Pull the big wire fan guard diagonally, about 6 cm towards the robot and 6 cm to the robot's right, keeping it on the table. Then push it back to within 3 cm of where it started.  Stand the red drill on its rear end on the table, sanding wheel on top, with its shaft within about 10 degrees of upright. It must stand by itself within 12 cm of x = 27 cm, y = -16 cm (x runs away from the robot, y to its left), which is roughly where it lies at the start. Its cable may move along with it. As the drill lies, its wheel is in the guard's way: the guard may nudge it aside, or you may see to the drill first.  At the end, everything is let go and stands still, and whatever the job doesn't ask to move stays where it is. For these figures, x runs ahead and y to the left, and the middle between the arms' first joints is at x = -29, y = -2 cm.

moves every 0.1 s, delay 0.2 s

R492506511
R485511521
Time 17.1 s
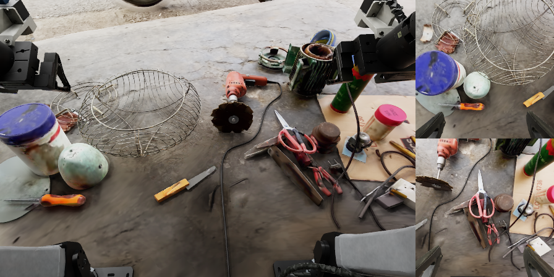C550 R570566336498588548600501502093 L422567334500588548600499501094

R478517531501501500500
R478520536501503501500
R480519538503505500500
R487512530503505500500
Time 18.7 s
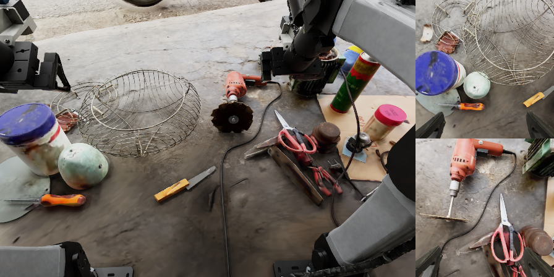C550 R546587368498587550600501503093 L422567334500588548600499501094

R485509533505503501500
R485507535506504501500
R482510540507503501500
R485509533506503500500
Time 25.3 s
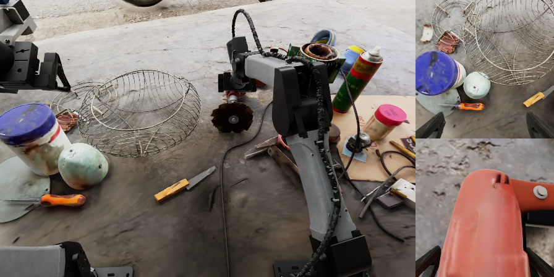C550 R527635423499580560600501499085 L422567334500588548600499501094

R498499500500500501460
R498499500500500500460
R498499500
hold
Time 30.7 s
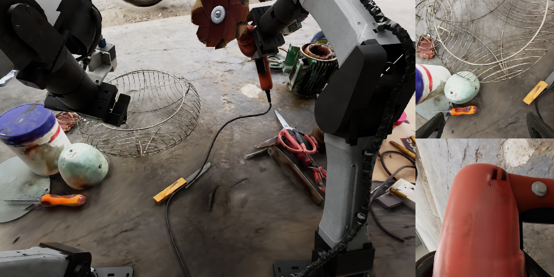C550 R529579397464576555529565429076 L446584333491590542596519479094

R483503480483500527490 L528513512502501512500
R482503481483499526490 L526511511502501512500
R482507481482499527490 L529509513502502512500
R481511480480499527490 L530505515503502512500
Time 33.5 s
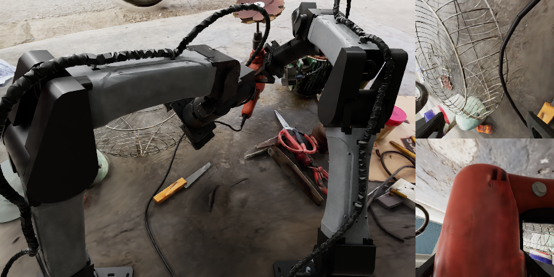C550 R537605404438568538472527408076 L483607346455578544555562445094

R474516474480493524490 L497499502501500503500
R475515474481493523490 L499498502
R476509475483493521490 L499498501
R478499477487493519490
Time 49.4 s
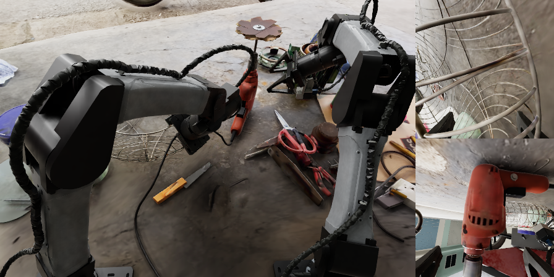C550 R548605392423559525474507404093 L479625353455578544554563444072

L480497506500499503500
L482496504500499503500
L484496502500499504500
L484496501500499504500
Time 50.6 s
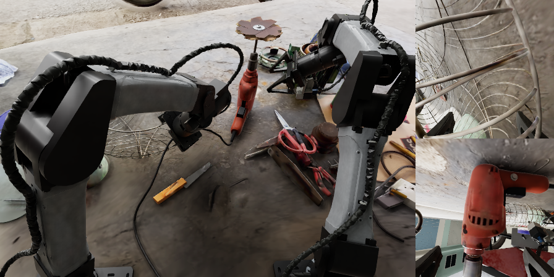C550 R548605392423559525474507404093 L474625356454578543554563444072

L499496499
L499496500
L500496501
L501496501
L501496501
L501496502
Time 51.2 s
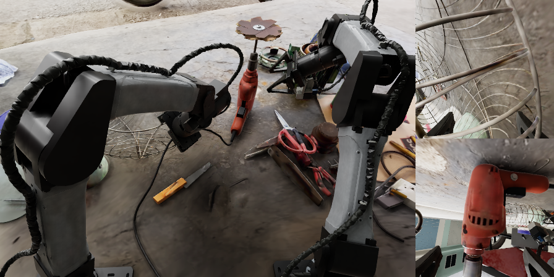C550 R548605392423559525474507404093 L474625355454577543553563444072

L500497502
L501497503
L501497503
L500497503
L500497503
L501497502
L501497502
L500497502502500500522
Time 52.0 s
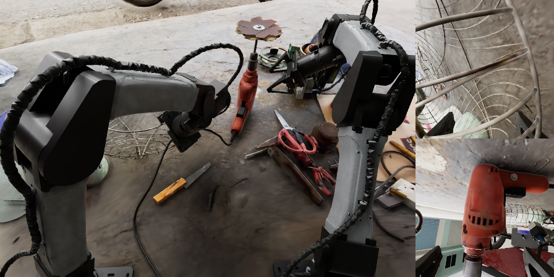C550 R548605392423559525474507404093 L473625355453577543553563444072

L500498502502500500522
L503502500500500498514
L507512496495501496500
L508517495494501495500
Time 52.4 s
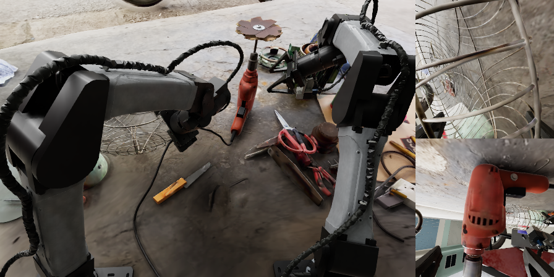C550 R548605392423559525474507404093 L471621357450572547550569448092

L507517495494501495500
L510511492494501496500
L511504489494501497500
L516490482495500498500
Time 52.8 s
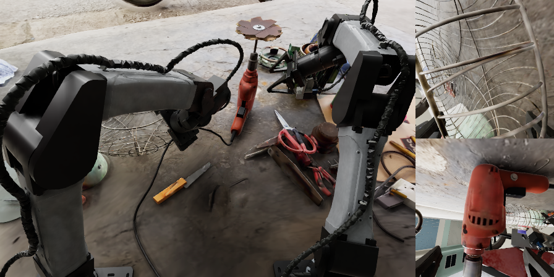C550 R548605392423559525474507404093 L472621357452574547552568448092

L522477477496500499500
L527463471497499499500
L527456465496498500500
L514470470495497501500
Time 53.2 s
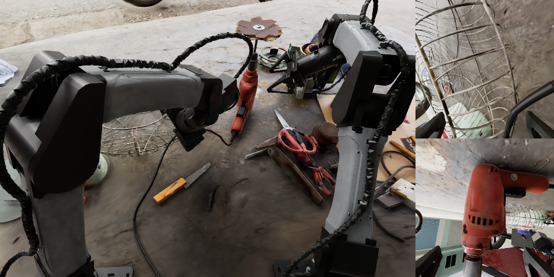C550 R548605392423559525474507404093 L480614353455575549552566447092

L501488478494496503500
L491505485493496504500
L490507491494497503500
L494506494496498502500
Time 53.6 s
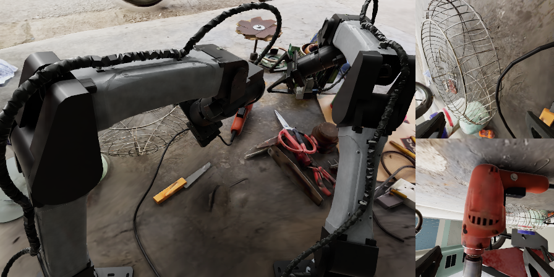C550 R548605392423559525474507404093 L486605347456575549553566447092

L495506495496498502500
L496506496497498501500
L497505498497499501500
L498503499
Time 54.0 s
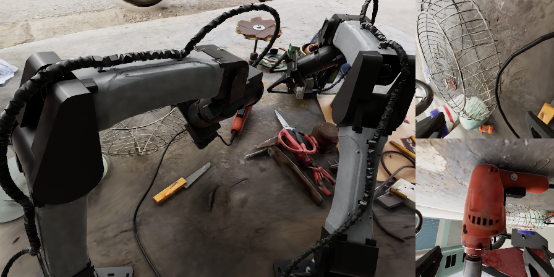C550 R548605392423559525474507404093 L485606346454576547553566446092

L498501500
hold
hold
hold
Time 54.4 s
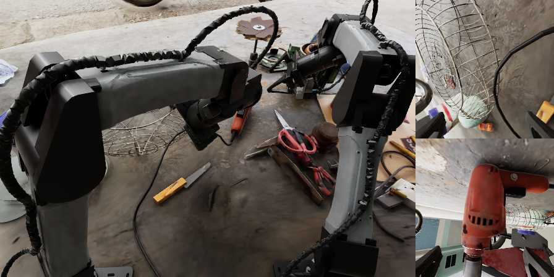C550 R548605392423559525474507404093 L484606345453576545553565445092

hold
hold
hold
hold
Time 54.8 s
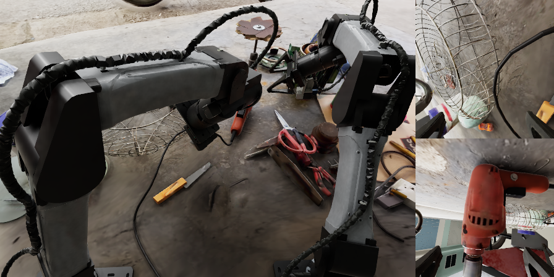C550 R548605392423559525474507404093 L484607345453576545553565445092

hold
hold
hold
hold
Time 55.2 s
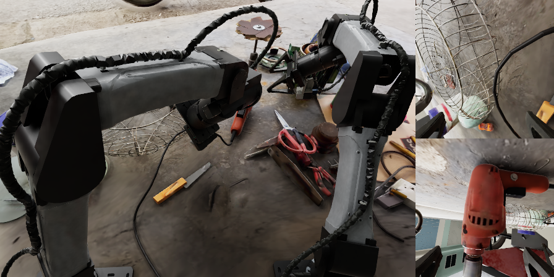C550 R548605392423559525474507404093 L484607345453576545553565445092

hold
hold
hold
hold
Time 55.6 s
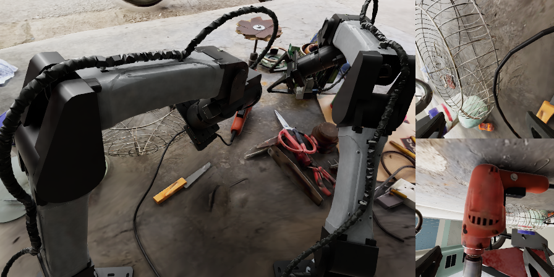C550 R548605392423559525474507404093 L484607345453576545553565445092

done
